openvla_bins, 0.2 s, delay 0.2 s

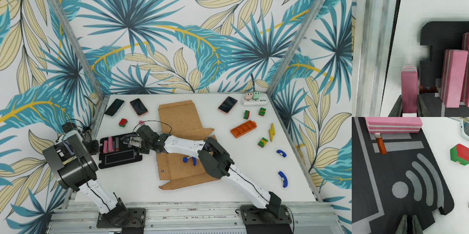R -212 149 951, -64 14 75, 13 -95 28, 6. L -431 184 912, -2 39 92, 98 -19 10, 16. Camera 859, -2 -62 -78

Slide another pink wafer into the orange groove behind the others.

128 128 128 128 128 128 16 130 127 128 128 128 128 4
